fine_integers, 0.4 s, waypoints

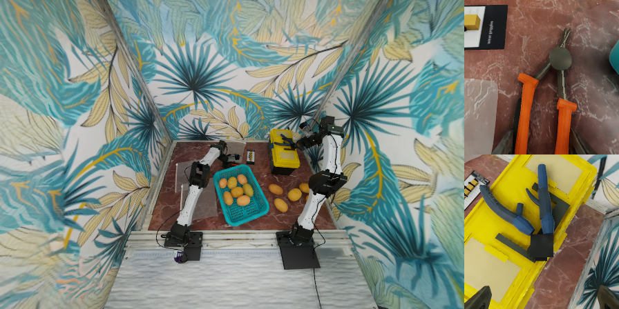R 492 -406 270, 52 14 -84, 45 -88 13, 93. L 485 26 14, -9 -66 -74, -99 15 -1, 48. Camera -107 58 905, 62 -2 -78, -1 -100 2
49223,-40611,26964,-29111,-7562,-8759,9264,48506,2630,1403,16366,-19135,6371,4764

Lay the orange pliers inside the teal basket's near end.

49208,-40593,26963,-29103,-7561,-8753,9272,48664,3250,3479,17217,-18561,6731,358
